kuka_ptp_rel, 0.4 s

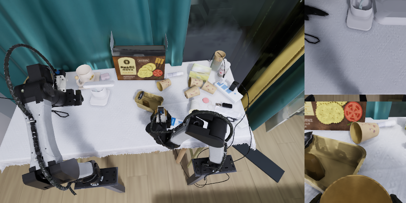R joints 62 108 35 37 64 31, 298 -61 82, 96 -11 -26, -10 -99 3, 70. L joints 13 77 99 -84 7 11, 275 341 321, 47 -1 -88, 0 -100 1, 93. Camera -146 13 914, 53 -3 -84, -10 -100 -2

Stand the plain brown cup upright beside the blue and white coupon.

R: PTP_REL {A1 -0.01, A2 -0.09, A3 -0.04, A4 -0.02, A5 -0.06, A6 -0.05}
R: GRIP(67.3)
